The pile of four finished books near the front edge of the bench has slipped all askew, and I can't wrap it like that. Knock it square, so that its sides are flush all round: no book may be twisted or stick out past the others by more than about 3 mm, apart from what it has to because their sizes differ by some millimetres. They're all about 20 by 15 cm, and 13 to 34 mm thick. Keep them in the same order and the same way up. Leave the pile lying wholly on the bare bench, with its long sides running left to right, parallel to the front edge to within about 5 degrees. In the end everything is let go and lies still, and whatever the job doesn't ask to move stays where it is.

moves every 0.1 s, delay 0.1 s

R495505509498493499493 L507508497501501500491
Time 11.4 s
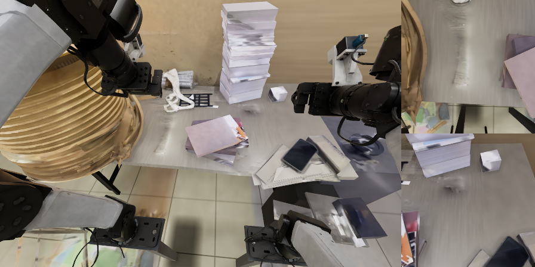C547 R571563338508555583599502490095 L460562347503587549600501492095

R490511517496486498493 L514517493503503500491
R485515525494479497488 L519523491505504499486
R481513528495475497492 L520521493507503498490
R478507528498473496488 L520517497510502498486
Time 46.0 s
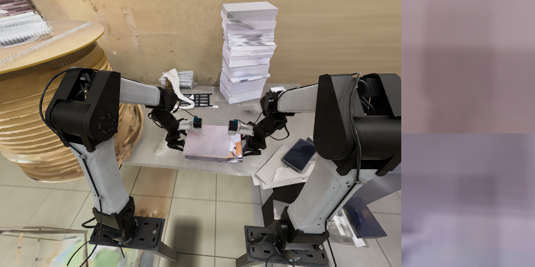C547 R537630349456589507514499599077 L483630356545589492488497401080

R489506502498506502500 L512497501504505498500
R489506502498506503500 L512496502504505497500
R489506502498506503500 L512496502504506497500
R489506502498506504500 L512496501504506497500
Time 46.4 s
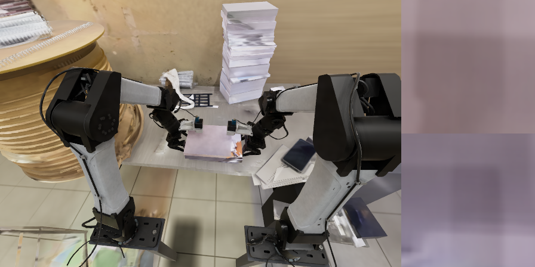C547 R537630349458590507515499599077 L483631356543590492488497401080

R489506502498506504500 L512496501504506496500
R489506502498505504500 L512496502504506496500
R489506502498505504500 L512496502504506496500
R489506502498505504500 L512496501504506496500
R489506502498505504500 L512496501504506496500
R489506502498505504500 L512496501504506496500
R489506502498505504500 L512496501504506496500
R489506502498505504500 L512496501504506496500
R489506502498505504500 L512496501504506496500
R504505501498504506500 L497495503503505494500
R518504499499503508500 L483495506503505493500
R525503498499502509500 L477494507503505492500
R532502497499502507500 L469494509503502492500
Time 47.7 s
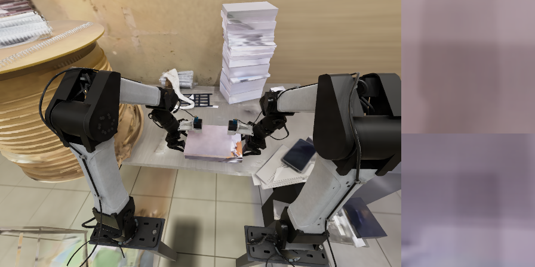C547 R537630349451587507514500599077 L483630356548587490484497401080

R540502495499502502500 L461497511504499496500
R536501484500504498492 L462500500506496500491
R528502472501505495492 L465503488507493504491
R518504457502507493477 L471502476509492505474
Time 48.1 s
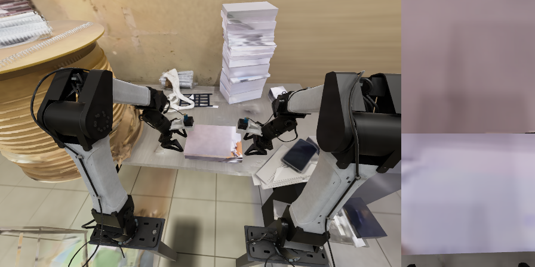C547 R542630347444582509515500599070 L477629351556582489485496401072

R515501453505509492481 L475498478514491506479
R517500456508511492490 L475499480516489506489
R519501473506511492500 L477501494513490507500
R518504474505512492479 L477502495513490507477
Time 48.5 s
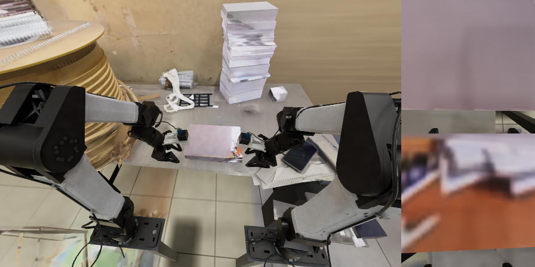C547 R539628331445582515516493598052 L475628336558582496489503401052

R518506471505514491479 L478503494514489507477
R516507459505515491488 L477505481514488508488
R518506470503514491500 L478503491512489508500
R517506476504514491483 L480502499513489508483
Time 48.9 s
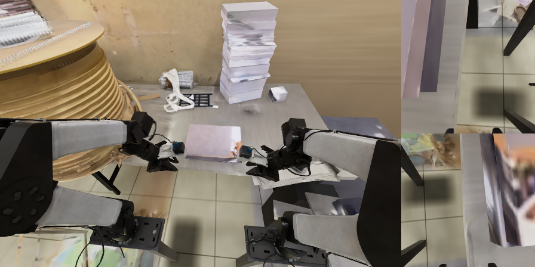C547 R537627321447581525521483596031 L474627325559580506494511401029

R515510474503515491483 L480504501513489509483
R502514479503514491483 L495508502513490509485
R492514491503513491492 L510510509513491510493
R492516501500513491500 L514510519511490510500
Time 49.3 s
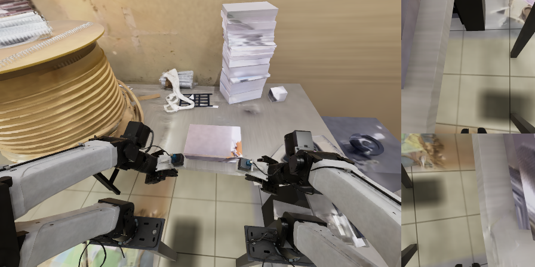C547 R529627312446578530519476595003 L479628317560579509491518402003

R498518513499517491496 L510509530511486509496
R501517522502519491500 L507508539512484508500
R508515534503519491500 L502506550512485507500
R516513543504519491500 L497503559512485506500
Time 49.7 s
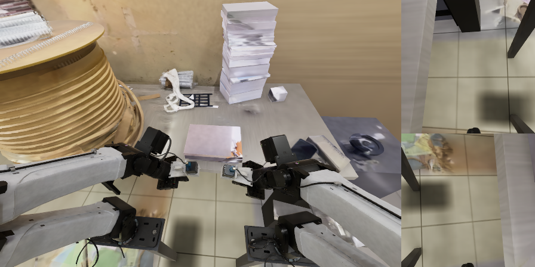C547 R522630312446580527518480596000 L485632316558581508491516402000

R524508551505518491500 L494498566513486505500
R526500555508516492500 L494491571515488504500
R526494556511514492500 L493489571516489504500
R526494551511512492500 L491491564515491505500
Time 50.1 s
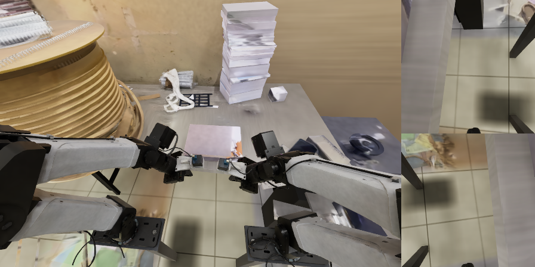C547 R523634321449582527524484596000 L487634325557582510496515401000

R526497541509511492500 L490493555514492505500
R526497536508510492500 L488493549513492505500
R525497533508510492500 L487494546512492505500
R524497531507510493500 L487493547513492505500
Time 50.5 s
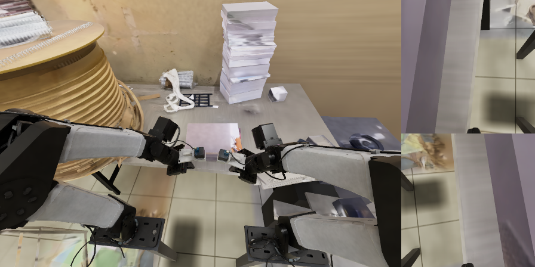C547 R523634327450582528525482595000 L489634330557581511496516401000

R524497530507510493500 L487493547513492505500
R525497530507510493500 L487493546513492505500
R525496531508509493500 L486493546513492505500
R525496531508509493500 L486493547513491505500
